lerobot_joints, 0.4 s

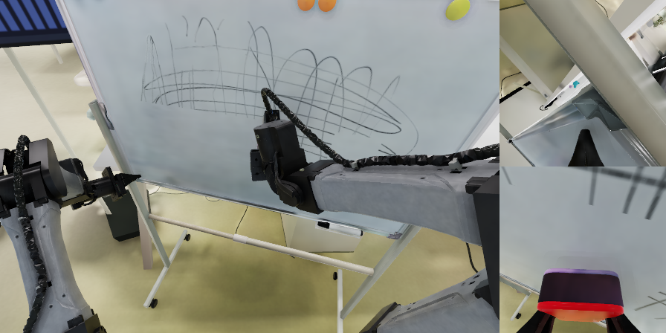R joints 32 83 46 7 26 12, 392 -72 289, 89 4 -45, 6 -100 3, 49. L joints 29 150 91 12 67 -95, 531 344 88, 68 -68 -29, 67 40 62, 0. Camera -65 0 676, 74 -5 -68, -4 -100 2
{"right_j1.pos": 32.0, "right_j2.pos": 83.5, "right_j3.pos": 46.3, "right_j4.pos": 6.8, "right_j5.pos": 25.6, "right_j6.pos": 12.4, "right_grip.pos": 53, "left_j1.pos": 28.8, "left_j2.pos": 150.2, "left_j3.pos": 90.7, "left_j4.pos": 12.5, "left_j5.pos": 66.7, "left_j6.pos": -94.5, "left_grip.pos": 0}

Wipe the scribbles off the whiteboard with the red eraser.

{"right_j1.pos": 19.0, "right_j2.pos": 70.4, "right_j3.pos": 37.6, "right_j4.pos": 7.0, "right_j5.pos": 18.6, "right_j6.pos": 6.5, "right_grip.pos": 8, "left_j1.pos": 28.8, "left_j2.pos": 149.7, "left_j3.pos": 90.7, "left_j4.pos": 13.1, "left_j5.pos": 67.2, "left_j6.pos": -95.1, "left_grip.pos": 0}
